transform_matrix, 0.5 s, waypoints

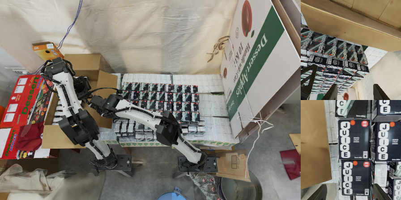R 238 193 198, 35 0 -94, -6 -100 -3, 63. L 308 338 291, 22 -24 -95, 91 39 11, 49. Camera -124 21 1041, 47 1 -88, 2 -100 0
right matrix: 0.934 -0.061 0.352 0.238 -0.066 -0.998 0.004 0.193 0.351 -0.027 -0.936 0.198; gripper: 0.063
left matrix: -0.344 0.914 0.216 0.308 0.887 0.391 -0.245 0.338 -0.308 0.107 -0.945 0.291; gripper: 0.049

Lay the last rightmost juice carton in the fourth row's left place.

right matrix: 0.913 -0.068 0.403 0.253 -0.061 -0.998 -0.029 0.166 0.404 0.001 -0.915 0.251; gripper: 0.075
left matrix: -0.343 0.914 0.217 0.308 0.887 0.391 -0.244 0.338 -0.308 0.109 -0.945 0.291; gripper: 0.050
